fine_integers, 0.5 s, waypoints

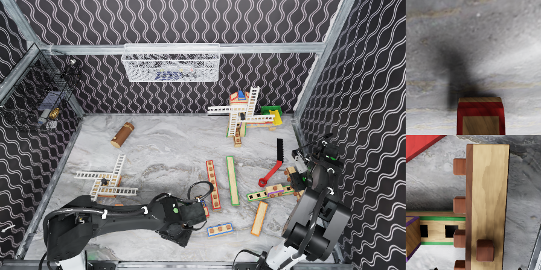R 300 -473 94, 26 -1 -96, 19 -98 7, 57. L 117 -7 35, 0 0 -100, -34 -94 0, 46. Camera -101 -108 914, 62 1 -79, 1 -100 -1
30025,-47266,9405,30568,3152,4059,5653,11706,-684,3525,30932,-5486,39,4571

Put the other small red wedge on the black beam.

30122,-47226,9316,30570,3306,4175,5664,11699,-1046,2648,30976,-5551,-54,4548
